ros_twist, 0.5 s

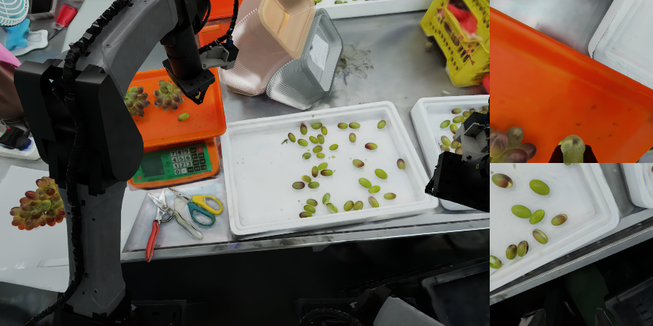R 207 -352 191, 15 -5 -99, -35 -94 -1, 34. L 453 96 164, 1 0 -100, -81 -59 -1, 15. Camera 50 -29 654, 43 3 -90, -1 -100 -4

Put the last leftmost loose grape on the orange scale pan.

right_twist: {linear: {x: 0.000, y: 0.000, z: 0.000}, angular: {x: 0.00, y: 0.00, z: 0.00}}
right_gripper: {position: 0.034}
left_twist: {linear: {x: 0.003, y: 0.008, z: -0.028}, angular: {x: 0.00, y: 0.00, z: -0.01}}
left_gripper: {position: 0.013}
